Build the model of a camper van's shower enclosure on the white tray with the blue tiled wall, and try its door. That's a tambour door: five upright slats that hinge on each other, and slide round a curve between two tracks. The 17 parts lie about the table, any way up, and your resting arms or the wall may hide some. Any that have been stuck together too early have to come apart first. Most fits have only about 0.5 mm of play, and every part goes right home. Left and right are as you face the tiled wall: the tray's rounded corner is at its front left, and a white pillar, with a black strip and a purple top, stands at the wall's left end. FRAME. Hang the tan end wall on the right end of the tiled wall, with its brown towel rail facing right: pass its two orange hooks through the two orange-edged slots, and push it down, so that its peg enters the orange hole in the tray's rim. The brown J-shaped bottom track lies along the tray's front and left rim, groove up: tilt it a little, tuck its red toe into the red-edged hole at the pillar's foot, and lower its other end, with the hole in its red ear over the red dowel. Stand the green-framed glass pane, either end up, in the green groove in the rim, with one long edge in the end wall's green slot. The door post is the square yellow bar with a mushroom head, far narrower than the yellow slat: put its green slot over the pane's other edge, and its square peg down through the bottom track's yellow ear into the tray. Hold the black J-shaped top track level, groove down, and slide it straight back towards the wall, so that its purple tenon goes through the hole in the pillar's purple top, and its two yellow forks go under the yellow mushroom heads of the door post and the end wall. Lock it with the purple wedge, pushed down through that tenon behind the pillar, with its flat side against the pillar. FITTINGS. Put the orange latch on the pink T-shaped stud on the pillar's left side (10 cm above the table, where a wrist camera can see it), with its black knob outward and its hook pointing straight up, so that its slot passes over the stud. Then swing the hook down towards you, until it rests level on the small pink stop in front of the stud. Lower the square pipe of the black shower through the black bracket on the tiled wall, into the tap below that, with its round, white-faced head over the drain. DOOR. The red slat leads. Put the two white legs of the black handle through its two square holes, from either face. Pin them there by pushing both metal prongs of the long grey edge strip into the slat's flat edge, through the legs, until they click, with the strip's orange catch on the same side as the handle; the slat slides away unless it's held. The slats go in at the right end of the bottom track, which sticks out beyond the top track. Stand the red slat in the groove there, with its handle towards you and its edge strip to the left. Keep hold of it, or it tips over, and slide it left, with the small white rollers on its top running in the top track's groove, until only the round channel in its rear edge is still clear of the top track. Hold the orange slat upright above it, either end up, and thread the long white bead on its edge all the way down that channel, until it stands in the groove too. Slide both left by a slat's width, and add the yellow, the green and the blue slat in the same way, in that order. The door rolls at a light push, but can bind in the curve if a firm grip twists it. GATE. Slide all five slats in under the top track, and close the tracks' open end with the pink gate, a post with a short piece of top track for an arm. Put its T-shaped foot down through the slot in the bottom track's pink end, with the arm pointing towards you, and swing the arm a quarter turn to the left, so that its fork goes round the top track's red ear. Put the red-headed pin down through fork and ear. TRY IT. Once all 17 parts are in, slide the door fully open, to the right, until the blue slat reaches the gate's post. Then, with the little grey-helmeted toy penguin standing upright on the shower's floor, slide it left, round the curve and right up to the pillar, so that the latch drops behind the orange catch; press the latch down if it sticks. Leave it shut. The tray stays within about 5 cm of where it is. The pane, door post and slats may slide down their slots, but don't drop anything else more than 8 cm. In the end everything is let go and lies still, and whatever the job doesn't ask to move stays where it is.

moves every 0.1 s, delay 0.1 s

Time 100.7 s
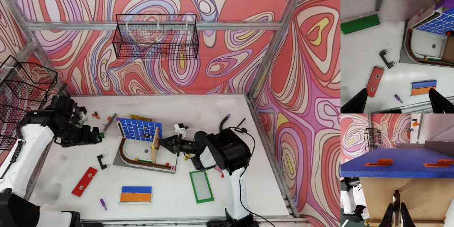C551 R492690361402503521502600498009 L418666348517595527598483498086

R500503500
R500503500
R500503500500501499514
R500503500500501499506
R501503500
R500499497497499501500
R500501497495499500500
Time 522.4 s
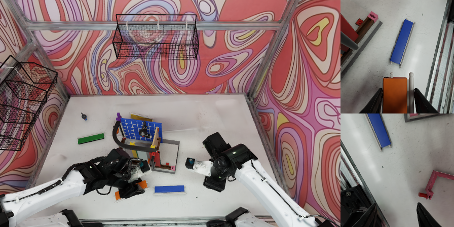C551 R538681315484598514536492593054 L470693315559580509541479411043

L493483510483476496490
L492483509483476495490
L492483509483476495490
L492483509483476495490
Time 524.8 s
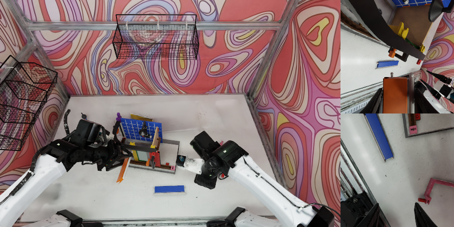C551 R524675317482597519538489592046 L456668330565573521565432535043

R458472518510514507495 L493496506487484496490
R458472518511515508500 L493497506486484496490
R470479516509513506500 L494500505489488498490
R469478515509513507495 L494500505489488498490
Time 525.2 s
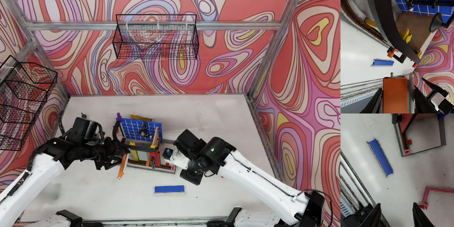C551 R514669318480594526546485588042 L455666331566572522558433547043

R467476515510514508495 L494501506488487497490
R458471515512515510500 L492500507486485497490
R455470515513516512495 L492499509486484496490
R455469516513518513495 L492497509485483496490
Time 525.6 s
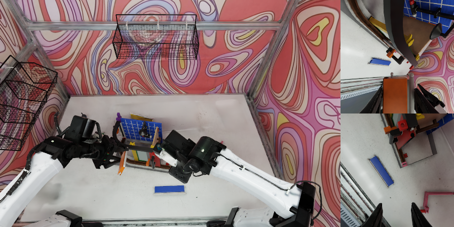C551 R502663320478590537556481581035 L453664333565572523548437560043

R460471516512517513500 L493498508486484496490
R459470515512518515500 L492497508486483495490
R458469514513518516500 L491497508485482494490
R463472512512516515500 L492498507486484495490
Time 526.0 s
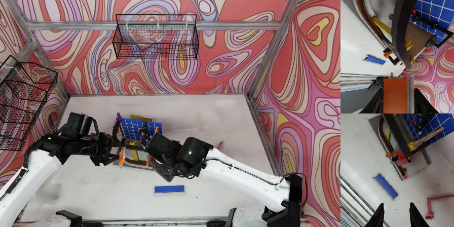C551 R491657321475584547568480571033 L451662335565571525536441573043

R462471512512517516492 L492496508486484494490
R461469512512519518492 L492495509485482494490
R466472511511516516500 L492497508487485495490
R465471511511516518500 L492496508486484494490
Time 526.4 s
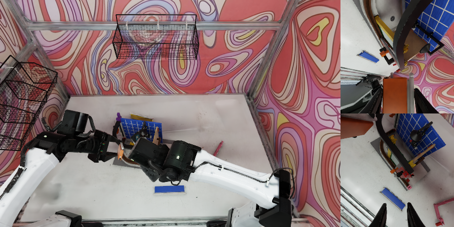C551 R482652321472577557578483560026 L449659336566570528522447582043

R464470511511518520500 L491495508484482493490
R458466510512519523500 L489493510482479491490
R456465508513519525500 L489491510482478491490
R459466509512520526500 L489491510481478490490
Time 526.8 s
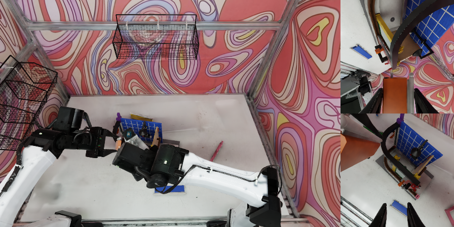C551 R471646321469568567587492548026 L446655339566568531503456590043

R461465510512520526500 L489492509481478490490
R464466512511520527500 L492497507484484492490
R468469513510519526500 L495502504488489495490
R475474511509516522500 L498505502491494497490
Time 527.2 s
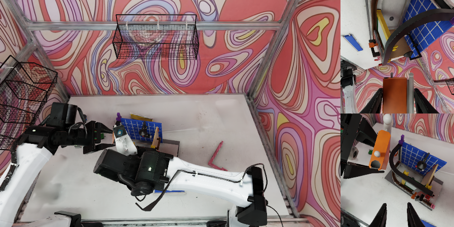C551 R463641322468558575593505536026 L445653340566567534488465593043

R480477514508514519500 L498505501494496498490
R484480515507511516500 L498505502495497499490
R486482515506510514500 L498505502496497499490
R487484515506509513500 L498505502496497500490
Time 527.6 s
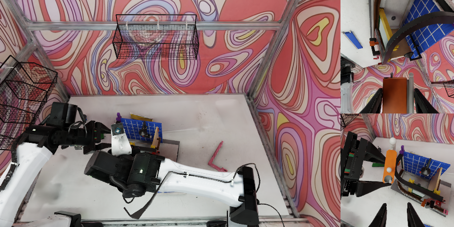C551 R459639324469551580595514528026 L444653340566568533486468594043

R487485514505508512500 L498503501
R489486514505508511500 L499502500
R489486515505508511500
R491486516505508510500
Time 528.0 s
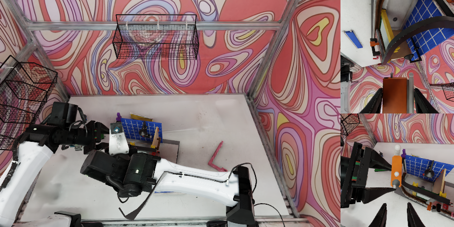C551 R456639326470548582595520524026 L444654341566568532484471594043

R493487514505507509500
R494487511504505507500
R495488509504504507500
R496488508504504506500
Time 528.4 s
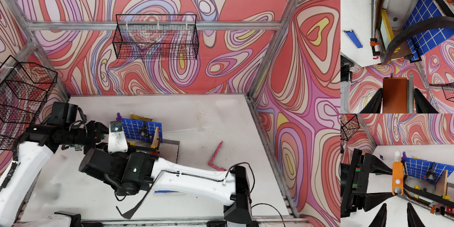C551 R455638327470547583595521522026 L444654341566568532484471594043

R496489508504504506500
R497490508504504505500
R497491507503504504500
R498494505502503503500
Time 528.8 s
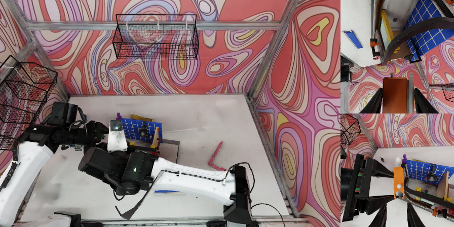C551 R454636328471543585595525520026 L444654341565568532484471594043

R499496503
hold
hold
hold
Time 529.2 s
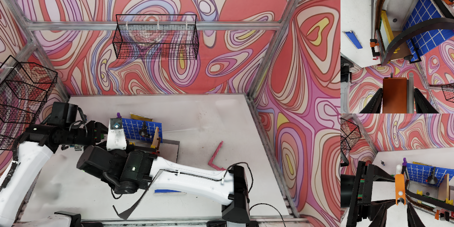C551 R454636329471542586595526519026 L444654341565568532484471594043

hold
R499505505499499500500
R498507509499498500500
R497510512498497501500
R495513509498496499500
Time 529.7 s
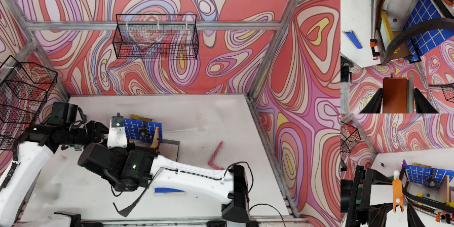C551 R454636333472542587595527517026 L444654341565568532484471594043

R494512505498495499500
R493509503499495499500
R493510503499496498500
R493511503499496498500
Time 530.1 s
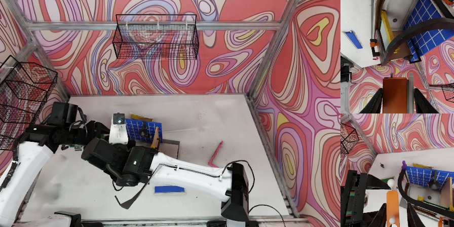C551 R454637335471541586594529518026 L444654341565568532484471594043

R493511504498496498500
R493512502498496497500
R494512500498496497500
R495510497498496497500
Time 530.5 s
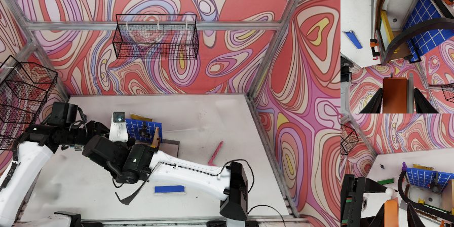C551 R453638337471541586594528518026 L444654341565568532484471594043

R495508496499496498500
R496507496499496498500
R496508496499496498500
R497507496498497498500
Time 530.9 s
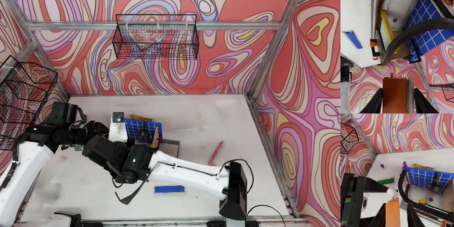C551 R452639336470542586594528519026 L444654341565568532484471594043

R498504497
R499501498
hold
hold
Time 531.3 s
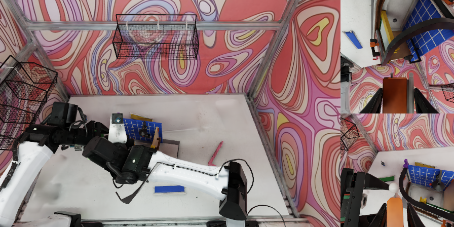C551 R452640336469543585594528521026 L444654341565568532484471594043

hold
R501500499500500499474
R501500500500500499474
R501499500500500500490
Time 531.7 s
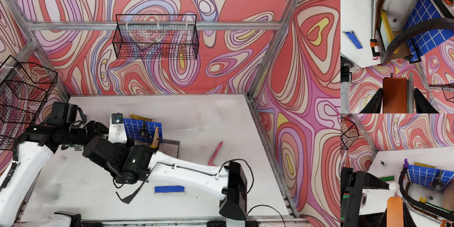C551 R452640336469544584594526522011 L444654340565569532484471594043

R501499500500501501490
R501499500500501501490
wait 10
L500499501501500499514
L500499501501500499509
L500499501501500499508
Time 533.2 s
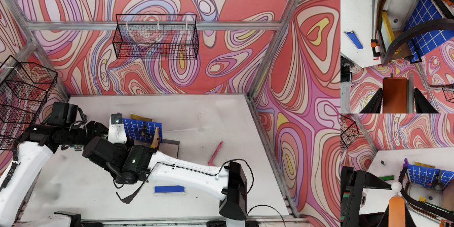C551 R452641336469544584594527520011 L444654341565568533484470594053

L500501498
L499502497
L499502497
R499499500 L499502497
L493496495
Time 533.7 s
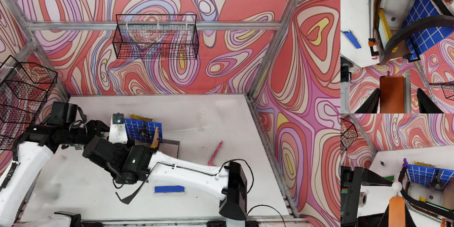C551 R452640336470544585594528519011 L444653341566567533484469594052

L486491492
L479483487
L476474484
L485479485500503501500
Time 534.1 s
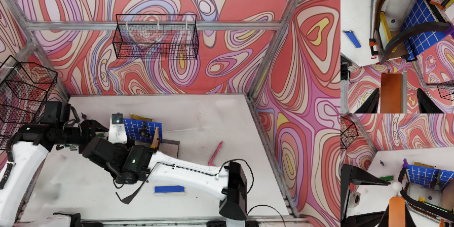C551 R452640336470543585594526521011 L438649340565567536480470593052

L494490486499504501500
L501501488497505501500
L501502492497503501500
L501500494498503501500
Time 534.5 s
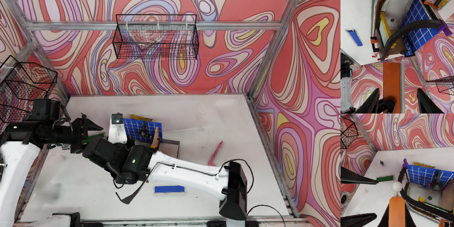C551 R452640336470543585594526521011 L437646338566567534482470594052

L500500496
L500499497
hold
hold
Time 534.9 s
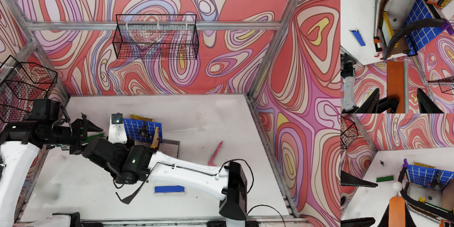C551 R452640336469543585594526521011 L437646337566568532484470594052

hold
hold
hold
hold
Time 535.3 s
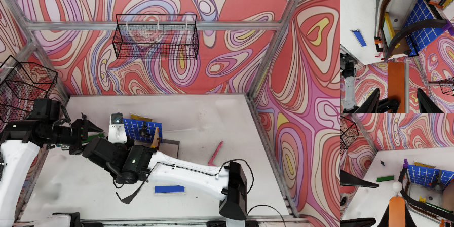C551 R452640336469543585594526521011 L437646337566568532485471594052

R504500501499497497490
R507501503498494494490
R513502504496489489490
R519502505496485486490
R524501503495482484490
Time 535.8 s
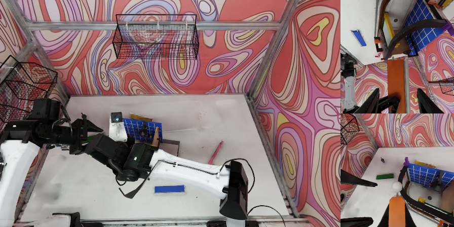C551 R454641338465549580594520529011 L437646337566568532485471594052

R524502500495480483490
R523504498495478482490
R523508496495477482490
R523511495495475482490
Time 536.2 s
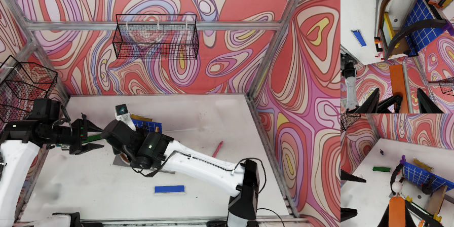C551 R460640340459556572590511542011 L437646337566568532485471594052

R524510495495474483490
R524508494495474485490
R525507492495473487490
R526507490496472488490
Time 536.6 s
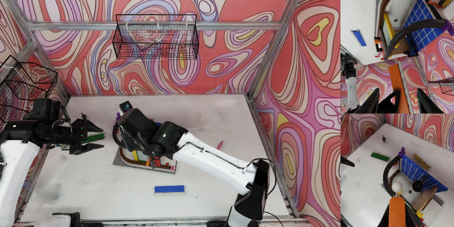C551 R469641342452565559578501562011 L437646337566568532485471594052

R526508489496471489490
R526507488497471491490
R526507487497470493490
R528507486497469495490
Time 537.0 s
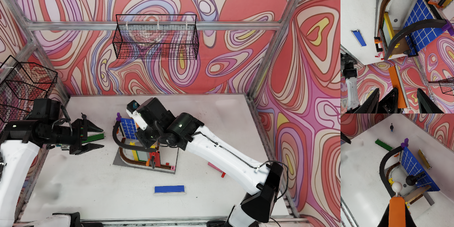C551 R477642343447570547564497577011 L437646337566568532485471594052

R528505486498469496490
R528505484498468499490
R528505482499468501490
R525509481499470503490
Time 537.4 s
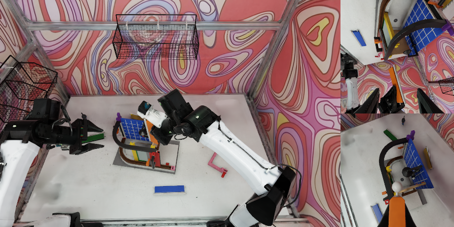C551 R488644344439572533544496590011 L437646337566568532485471594052

R520511480499473504490
R514510480499477504490
R507506482498482504490
R503506484498487504490
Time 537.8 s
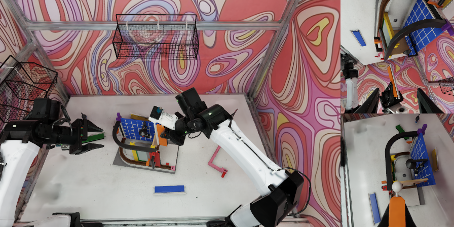C551 R495647343432570522527496596011 L437646337566568532485471594052

R501506486498490503490
R501508488497493503490
R500505491498494503490
R500505493499496503490
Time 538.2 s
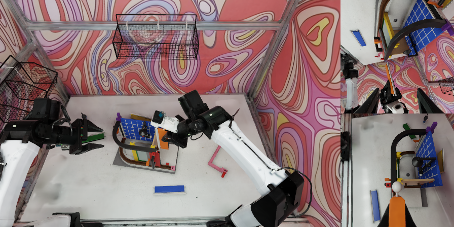C551 R496651341431571517521498598011 L437646337566568532485471594052

R499504493499496503490
R499504494499497504490
R499501494499497504490
R499499495499497503490
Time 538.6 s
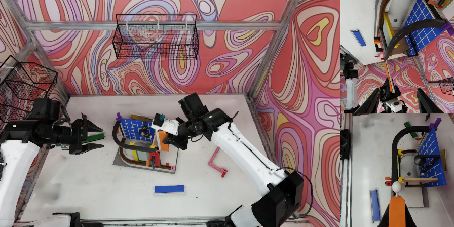C551 R496653341431570516521498598011 L437646337566568532485471594052

R498496495499497503490
R498496495499497503490
R498496494499498503490
R498496494498498503490
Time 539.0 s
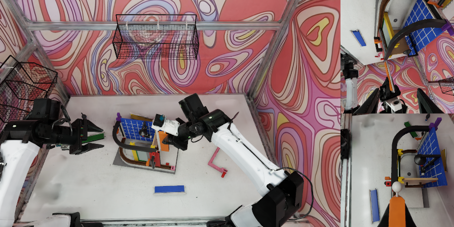C551 R496653341430570516520497598011 L437646337566568532485471594052

R499497495498498503490
R500498496
R501500497
R501501498
